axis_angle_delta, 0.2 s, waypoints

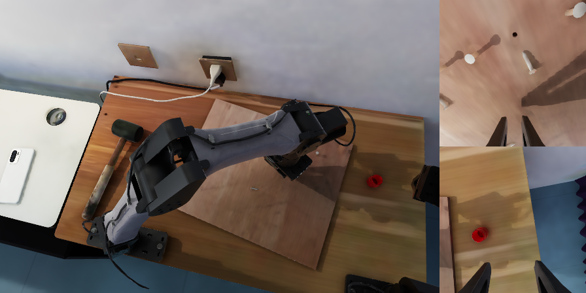R 236 -330 125, 32 -6 -95, -17 -99 0, 51. L 250 -33 36, -2 3 -100, -59 -81 -1, 18. Camera 46 12 738, 31 16 -94, 21 -97 -10

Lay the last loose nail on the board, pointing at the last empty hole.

right position: -0.1 0.0 0.0; rotation: -0.10 -0.63 -0.77 0.4; gripper: 5.2
left position: -2.3 1.2 2.2; rotation: -0.19 -0.16 -0.97 23.3; gripper: 1.8
